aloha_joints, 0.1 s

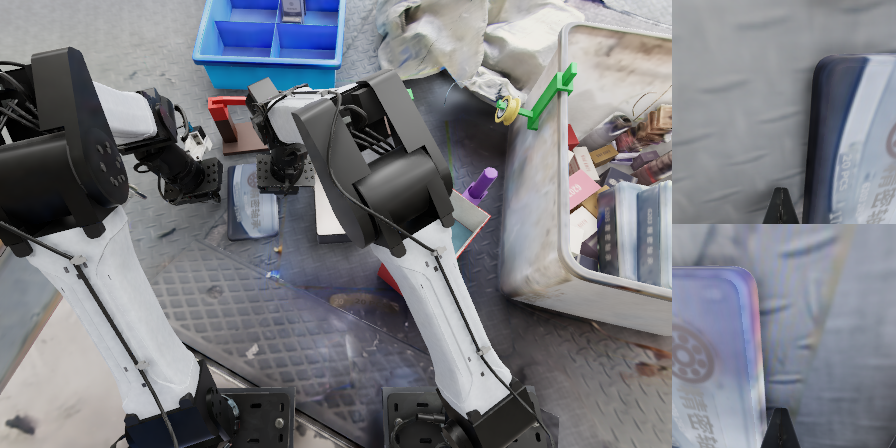R joints 31 145 102 -42 -10 25, 395 109 17, -2 21 -98, 11 -97 -21, 0. L joints 16 134 80 -37 12 10, 384 241 17, 4 -20 -98, 11 -97 21, 0. Camera 56 4 659, 39 0 -92, -1 -100 0
[0.279, 2.335, 1.389, -0.648, 0.211, 0.169, 0.00, 0.541, 2.539, 1.788, -0.729, -0.181, 0.435, 0.00]

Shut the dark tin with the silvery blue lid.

[0.276, 2.336, 1.370, -0.638, 0.220, 0.166, 0.00, 0.543, 2.541, 1.778, -0.715, -0.178, 0.440, 0.00]
